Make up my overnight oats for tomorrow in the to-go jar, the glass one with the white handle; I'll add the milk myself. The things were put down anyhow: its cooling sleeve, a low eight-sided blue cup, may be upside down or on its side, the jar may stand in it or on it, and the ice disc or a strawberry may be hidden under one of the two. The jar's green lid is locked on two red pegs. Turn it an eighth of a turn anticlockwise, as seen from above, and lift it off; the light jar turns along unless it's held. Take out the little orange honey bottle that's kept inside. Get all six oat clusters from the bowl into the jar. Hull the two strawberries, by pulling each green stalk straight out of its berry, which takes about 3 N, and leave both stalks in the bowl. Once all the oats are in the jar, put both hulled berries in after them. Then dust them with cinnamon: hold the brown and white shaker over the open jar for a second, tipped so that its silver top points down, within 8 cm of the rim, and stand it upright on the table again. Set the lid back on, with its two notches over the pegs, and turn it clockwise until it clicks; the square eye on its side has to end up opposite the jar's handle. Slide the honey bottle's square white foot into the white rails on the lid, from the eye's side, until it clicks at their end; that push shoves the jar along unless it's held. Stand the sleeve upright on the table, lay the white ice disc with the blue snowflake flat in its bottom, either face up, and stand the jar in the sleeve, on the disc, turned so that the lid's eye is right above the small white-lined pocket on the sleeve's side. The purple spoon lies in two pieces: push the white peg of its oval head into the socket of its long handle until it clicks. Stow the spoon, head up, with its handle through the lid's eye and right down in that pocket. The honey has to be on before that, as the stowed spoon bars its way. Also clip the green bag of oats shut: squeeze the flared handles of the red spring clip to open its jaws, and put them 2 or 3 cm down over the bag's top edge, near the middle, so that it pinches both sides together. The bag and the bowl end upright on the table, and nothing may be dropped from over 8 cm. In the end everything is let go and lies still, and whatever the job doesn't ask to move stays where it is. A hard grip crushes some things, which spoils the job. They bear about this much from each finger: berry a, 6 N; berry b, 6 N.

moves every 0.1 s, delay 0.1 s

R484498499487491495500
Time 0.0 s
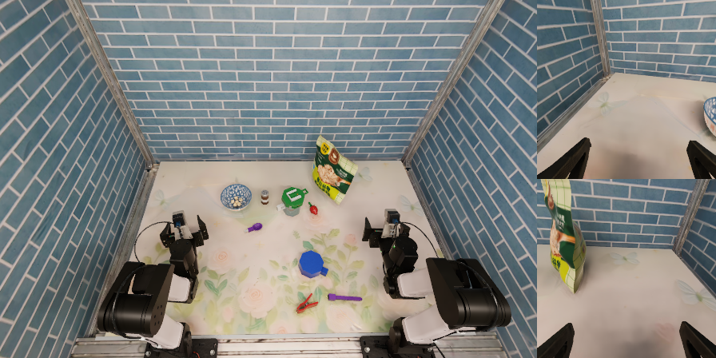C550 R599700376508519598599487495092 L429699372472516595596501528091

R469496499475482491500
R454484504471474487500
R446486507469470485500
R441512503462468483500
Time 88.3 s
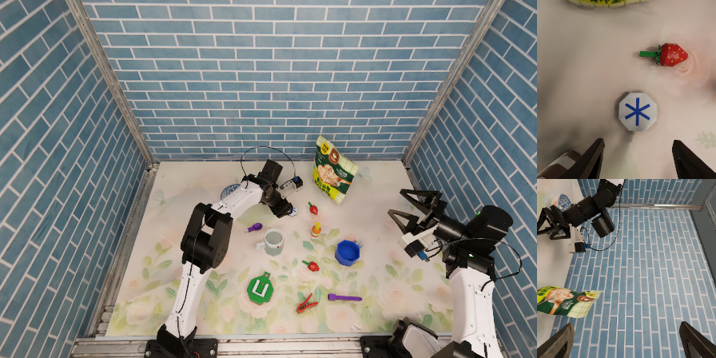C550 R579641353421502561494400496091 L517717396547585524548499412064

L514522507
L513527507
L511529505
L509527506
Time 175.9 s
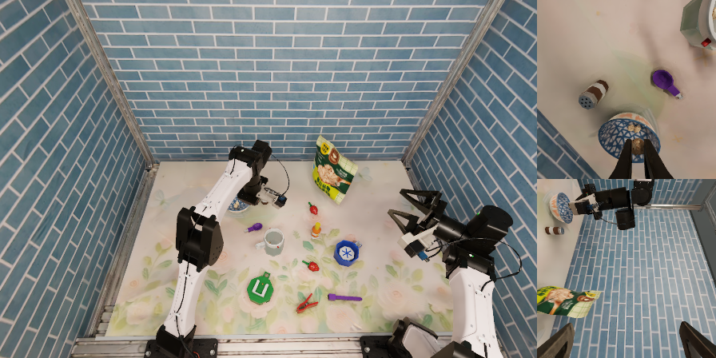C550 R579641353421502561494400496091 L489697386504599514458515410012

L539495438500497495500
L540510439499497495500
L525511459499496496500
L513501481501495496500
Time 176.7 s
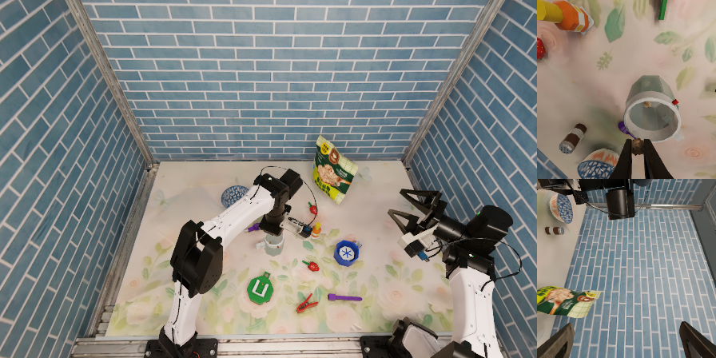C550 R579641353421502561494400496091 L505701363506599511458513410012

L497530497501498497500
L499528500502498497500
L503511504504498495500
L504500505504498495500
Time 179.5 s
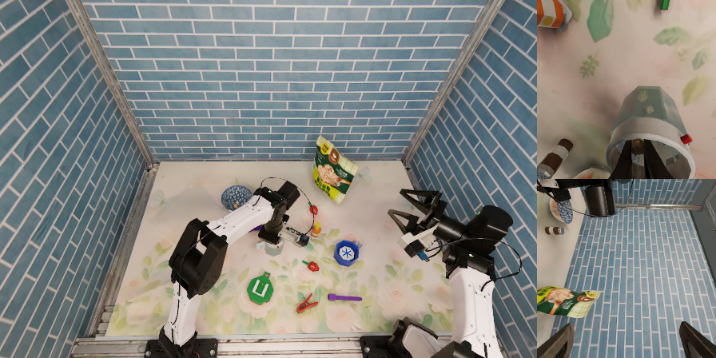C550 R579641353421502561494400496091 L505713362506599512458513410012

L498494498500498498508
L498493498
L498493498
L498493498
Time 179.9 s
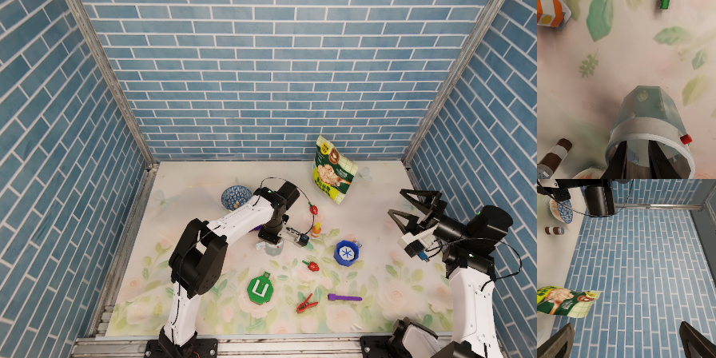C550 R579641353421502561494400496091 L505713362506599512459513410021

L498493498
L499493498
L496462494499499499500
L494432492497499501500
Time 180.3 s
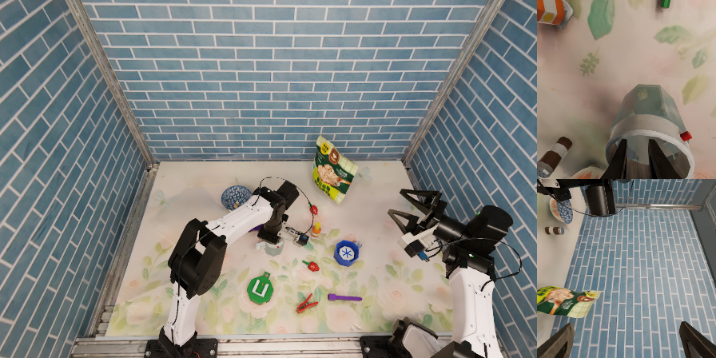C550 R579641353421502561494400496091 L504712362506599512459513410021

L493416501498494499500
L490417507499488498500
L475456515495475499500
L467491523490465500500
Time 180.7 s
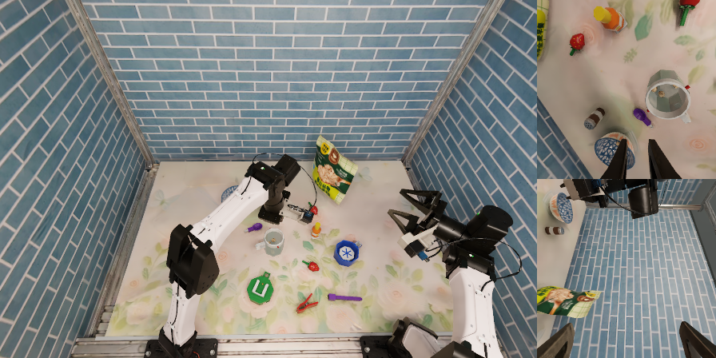C550 R579641353421502561494400496091 L505684368513597521467524409021

L463523531487458499504
L465533537488455497500
L468535538491454495500
L471533540495454494500
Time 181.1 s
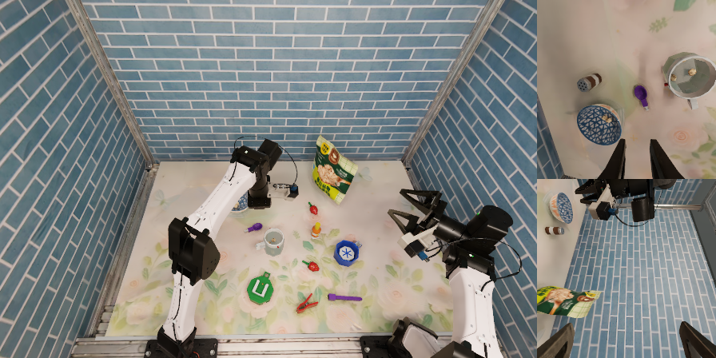C550 R579641353421502561494400496091 L492686378507599516507515401024

L472532543497454493500
L472533546499454492500
L470534547499453492500
L469535548500453492500
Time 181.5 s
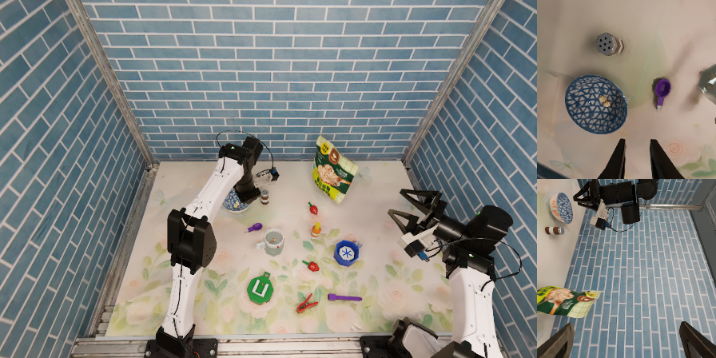C550 R579641353421502561494400496091 L480695388504599514552510415024

L473545543501457492500
L477555537500462493500
L488545523500475495500
L498532515500486497500
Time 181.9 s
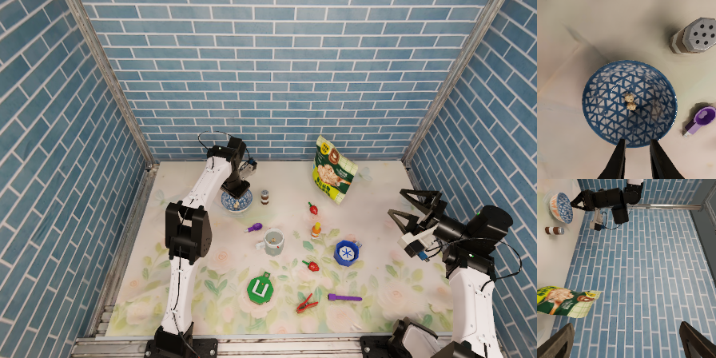C550 R579641353421502561494400496091 L469707399503599515583506444024

L504518509501494498500
L506510507
L505510504
L504510502
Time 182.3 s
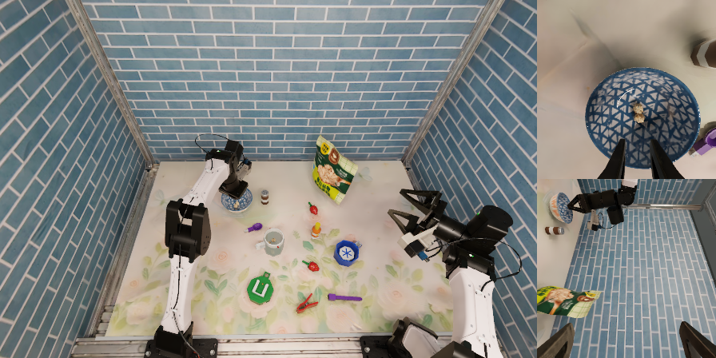C550 R579641353421502561494400496091 L468710402504598517588505452024

L504511501
L503510501
L503510501
L503510500
L503510500
L503510501
L503510501
L504509501
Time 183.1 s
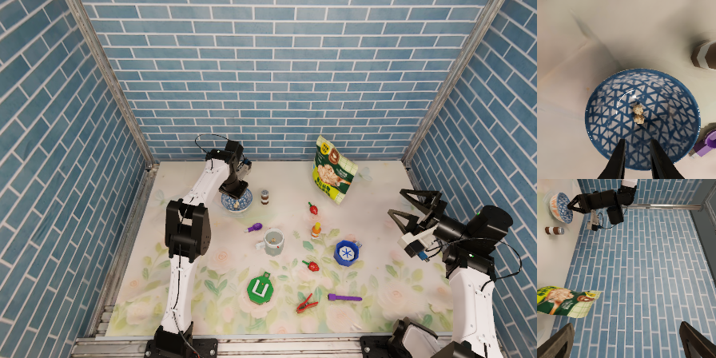C550 R579641353421502561494400496091 L468711402504598517588505452024

L503509501
L503509501
L503509501
L504509501
L503510501
L503509501
L503509501
L503509500
L503509500
L503510500
L503509500
L502513498498493499500
L502517496497486498500
L502516496498487498500
L502509499499491499500
L503502502501496499500
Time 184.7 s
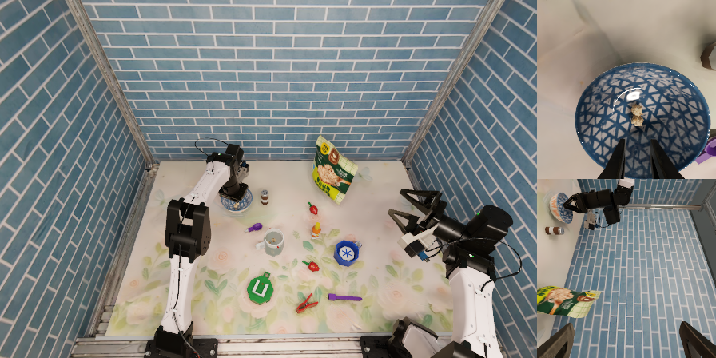C550 R579641353421502561494400496091 L468715400504599514592502461024

L503498503
L504507505
L504514506
L504520506
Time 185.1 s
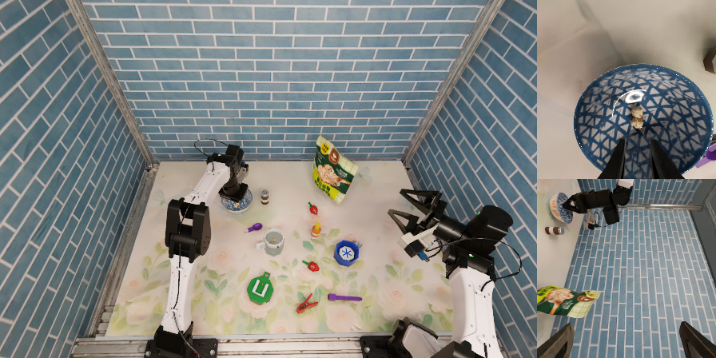C550 R579641353421502561494400496091 L468715401504599515593502464024

L503519504
L503520504
L503521504
L503523504
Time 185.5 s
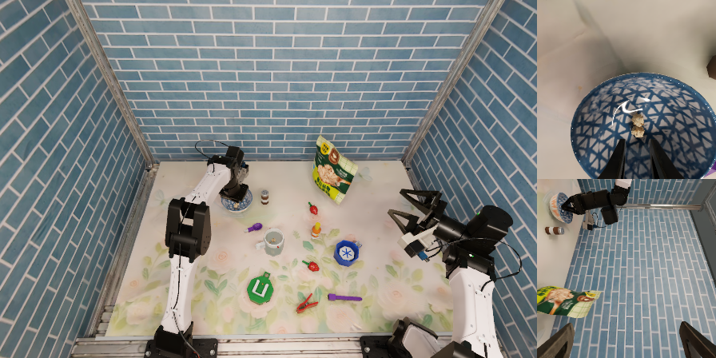C550 R579641353421502561494400496091 L469718402505598517593502464024

L503524503
L503523502
L502522502
L502521502
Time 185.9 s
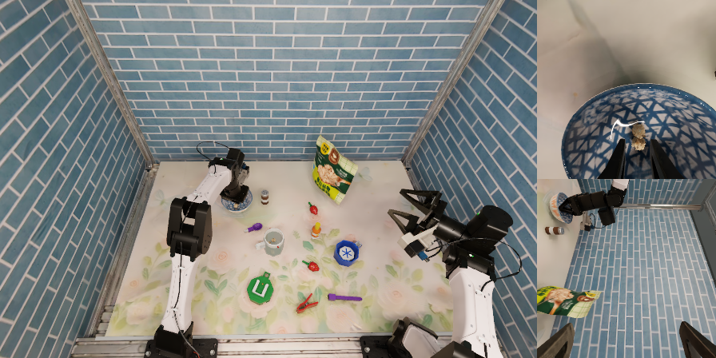C550 R579641353421502561494400496091 L469721403505598517593502464024

L502518501
L502516500
L502514499
L502513499
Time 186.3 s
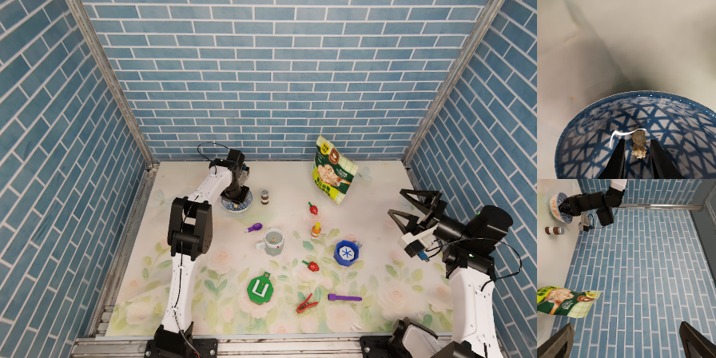C550 R579641353421502561494400496091 L469723404505598518593502464024

L502513499
L501513499
L501512498
L501509499
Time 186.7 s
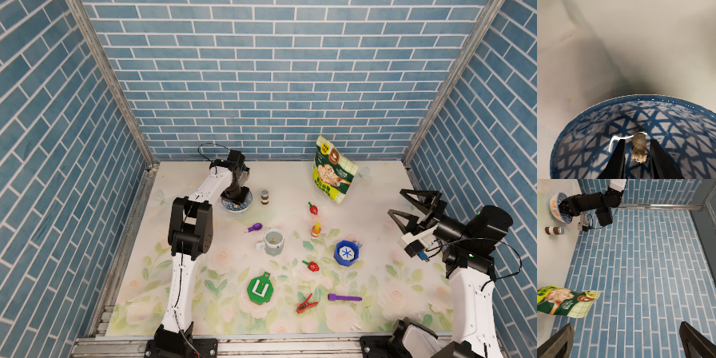C550 R579641353421502561494400496091 L469724404505598517593502464024

L502508499
L502507499
L501507499
L501507499
L502507499
L501507499
L502507499
L501507499
L501507499
L502507499
L501507499
L501507499
L502507499
L501507499
L501507499
L501507499
L502507499
L501507499
L501507499
L501506499
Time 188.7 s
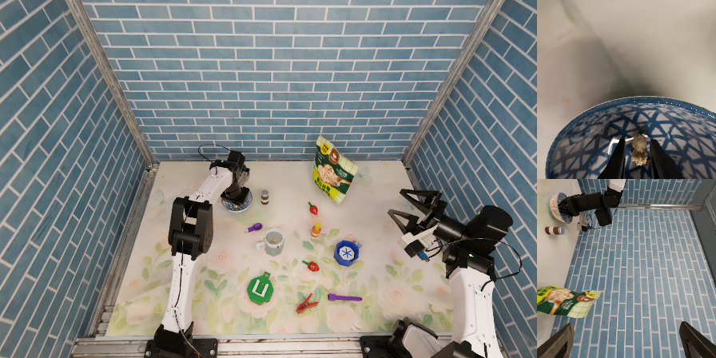C550 R579641353421502561494400496091 L469724404504598517593502464024

L501506499
L501506499
L501506499
L501505498
L501504499
L501503499
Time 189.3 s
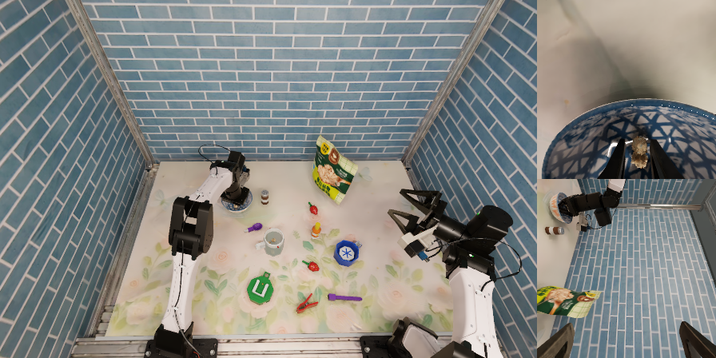C550 R579641353421502561494400496091 L469725404504599516593502464024

L501503499
L501503499
L501503499
L501503499
L501503499
L501503499
L501502499
L501502499
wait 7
L500501500500500500495
L499501500500500500495
L500501499500500500495
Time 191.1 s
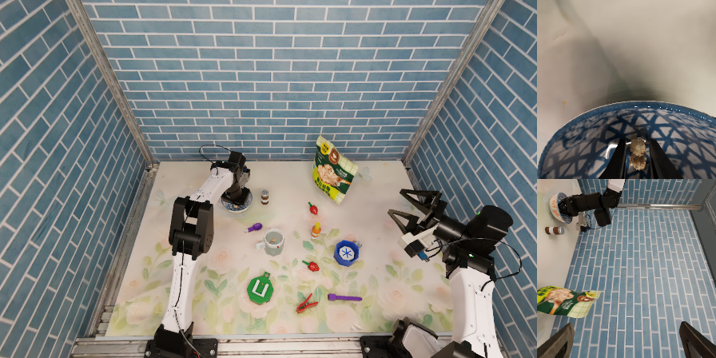C550 R579641353421502561494400496091 L469725404504599517593502464021

L500501499499500500495
L500501499499500500495
L500501499499500500495
L500501498499500500495
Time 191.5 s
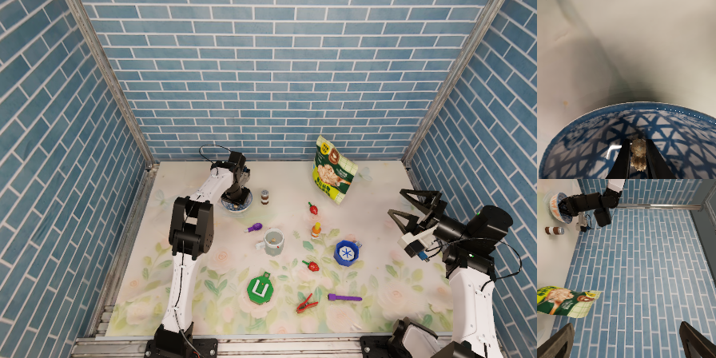C550 R579641353421502561494400496091 L469726404504598517593503464015

L500501498499500500495
L500501498499500500495
L500501499499500500495
L500501499499500500495
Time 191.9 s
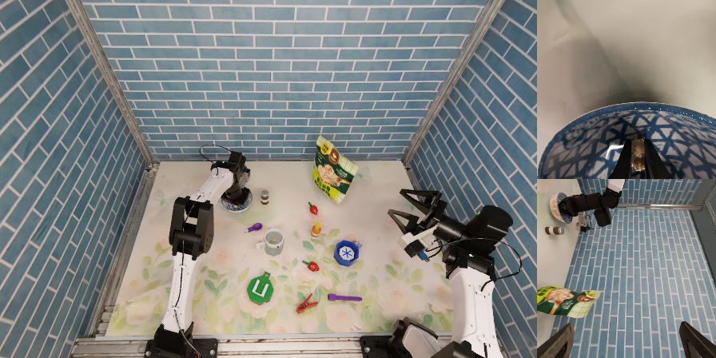C550 R579641353421502561494400496091 L469726404504598517593503464012

L500501499499500500508
hold
hold
hold
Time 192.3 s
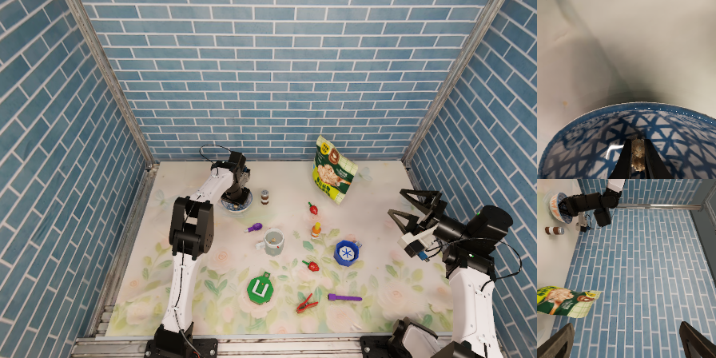C550 R579641353421502561494400496091 L469726404504598517593503464012

hold
L499468495497500500500
L498435491496500501500
L505418486498500500500
L511413478502500498500
L526434460499501498500
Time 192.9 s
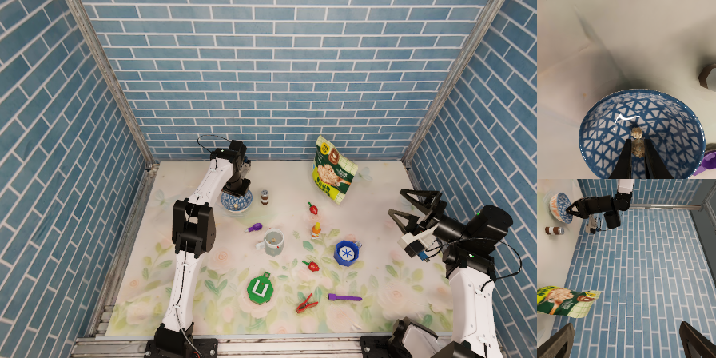C550 R579641353421502561494400496091 L471712405504599516593502463012

L539444449498501498500
L548448444500501496500
L550451440502500495500
L545461437503499495500
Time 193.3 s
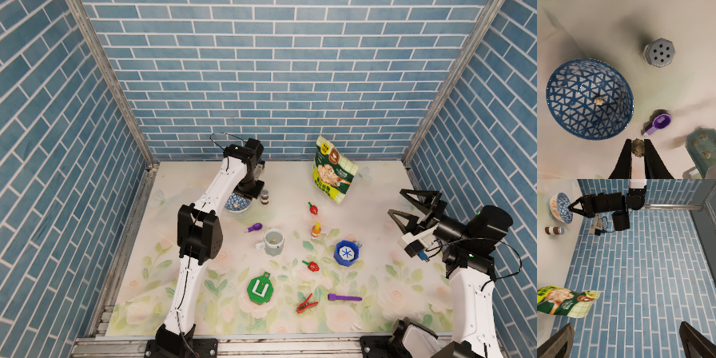C550 R579641353421502561494400496091 L485702390504599510591500459012

L543468440504498494500
L540483440504497494500
L541495443505497493500
L527494465505496493500
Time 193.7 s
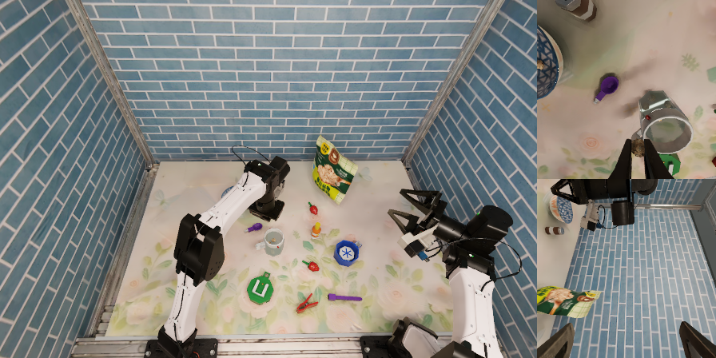C550 R579641353421502561494400496091 L499700366504600504590499456012

L514486488507495493500
L505478509509495493500
L497477512508495494500
L496494509508497495500
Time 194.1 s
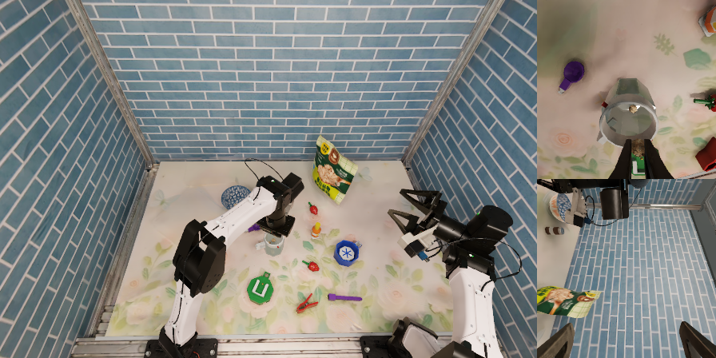C550 R579641353421502561494400496091 L506703358505600503590496457012

L497510509508498495500
L497519507507498496500
L499517510508498495500
L502501514509498494500
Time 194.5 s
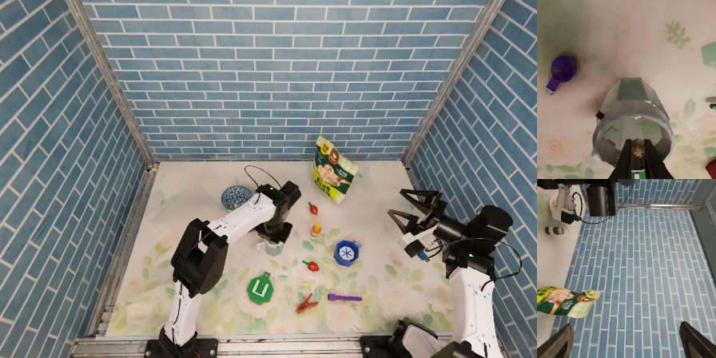C550 R579641353421502561494400496091 L504712356504600502591497458012

L503491515509498494500
L502483513508498495500
L500483510506499496500
L499483508506499496500
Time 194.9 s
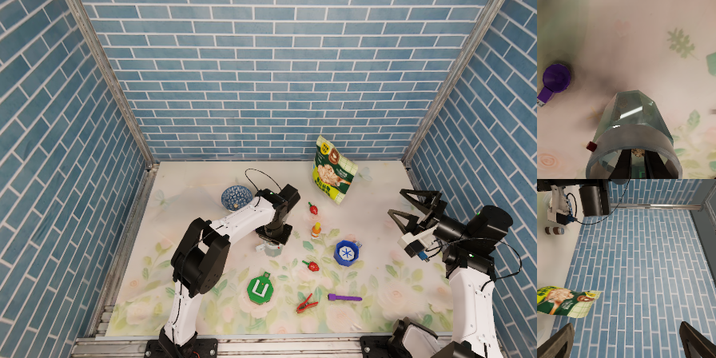C550 R579641353421502561494400496091 L505715358506600505591496458012

L498483508506499497500
L498484508506499497500
L498484508505499497500
L498484507505499497500
L498484507505499497500
L498484507505499497500
L498484507505499497500
L498484507505499497500
L498484507505499497500
L498485506505499497500
L499489504504500498500
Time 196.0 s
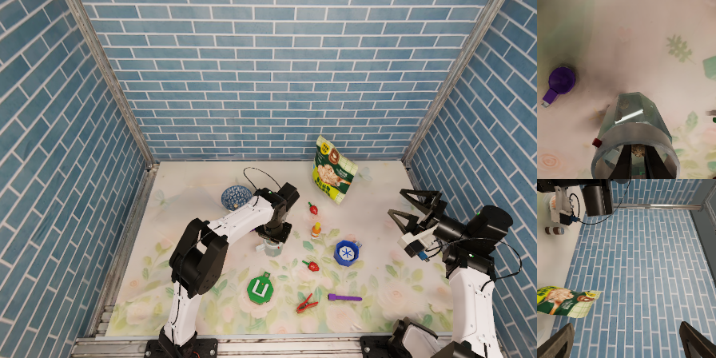C550 R579641353421502561494400496091 L505713359508599507591495459012

L499496502
L499502500
L499503500
L499503500
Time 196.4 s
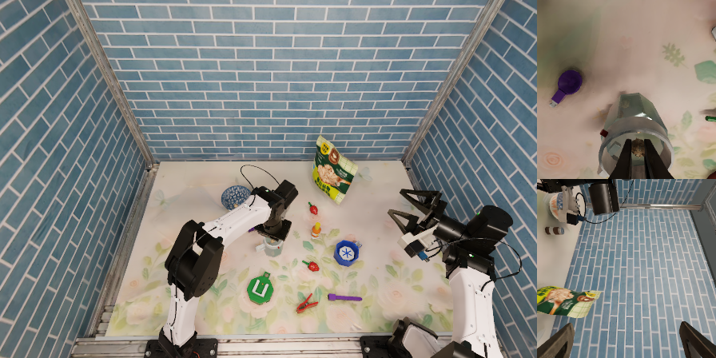C550 R579641353421502561494400496091 L505711360510599510591494459012

L499502500
L499502500
L499502500
L499502500
L499502500
L499502500500500501514
L499502500500500501507
L500502500
